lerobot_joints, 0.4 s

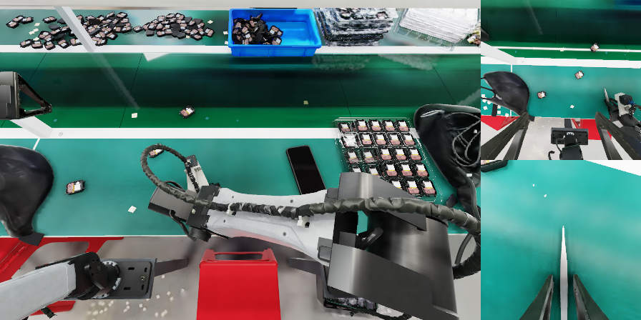R joints 71 122 77 -26 25 48, 210 98 14, 49 16 -85, 33 -95 1, 29. L joints 14 77 97 -85 5 11, 268 362 309, 43 3 -90, 4 -100 -1, 93. Camera 57 -2 562, 42 -1 -91, 0 -100 1
{"right_j1.pos": 71.5, "right_j2.pos": 121.9, "right_j3.pos": 77.5, "right_j4.pos": -25.8, "right_j5.pos": 24.8, "right_j6.pos": 47.9, "right_grip.pos": 31, "left_j1.pos": 13.9, "left_j2.pos": 77.1, "left_j3.pos": 97.0, "left_j4.pos": -84.9, "left_j5.pos": 4.6, "left_j6.pos": 11.0, "left_grip.pos": 100}

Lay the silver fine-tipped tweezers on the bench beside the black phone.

{"right_j1.pos": 71.4, "right_j2.pos": 121.8, "right_j3.pos": 77.2, "right_j4.pos": -25.4, "right_j5.pos": 24.5, "right_j6.pos": 47.8, "right_grip.pos": 4, "left_j1.pos": 13.9, "left_j2.pos": 77.1, "left_j3.pos": 97.0, "left_j4.pos": -84.9, "left_j5.pos": 4.6, "left_j6.pos": 11.0, "left_grip.pos": 100}
